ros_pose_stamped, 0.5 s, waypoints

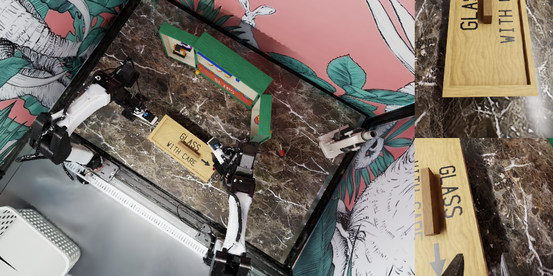R 292 -101 125, 20 66 -73, 96 -29 -1, 33. L 264 189 116, -5 -64 -77, -100 8 0, 0. Camera 203 -116 1229, 10 7 -99, 53 -85 0
right_pose: {position: {x: 0.2921, y: -0.1008, z: 0.1253}, orientation: {x: -0.748, y: -0.552, z: -0.294, w: 0.222}}
right_gripper: {position: 0.0333}
left_pose: {position: {x: 0.2636, y: 0.1885, z: 0.1162}, orientation: {x: 0.637, y: -0.692, z: 0.231, w: 0.250}}
left_gripper: {position: 0.0000}

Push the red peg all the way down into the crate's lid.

right_pose: {position: {x: 0.3210, y: -0.1806, z: 0.1107}, orientation: {x: -0.753, y: -0.490, z: -0.381, w: 0.219}}
right_gripper: {position: 0.0340}
left_pose: {position: {x: 0.2639, y: 0.1877, z: 0.1152}, orientation: {x: 0.637, y: -0.691, z: 0.232, w: 0.251}}
